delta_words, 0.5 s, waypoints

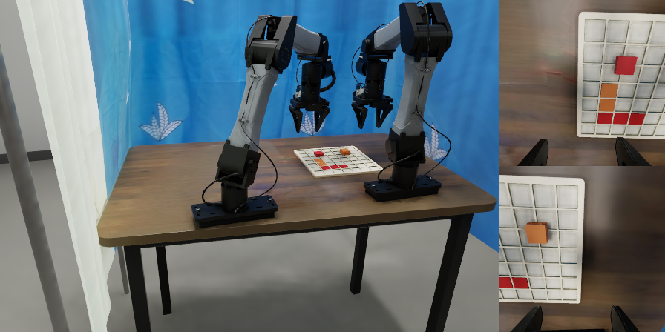R 381 366 1189, 1 100 -1, 98 0 21, 59. L 178 366 1147, -1 100 -2, 97 1 22, 59. Camera 482, 0 39 92, 100 0 0

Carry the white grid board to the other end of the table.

done
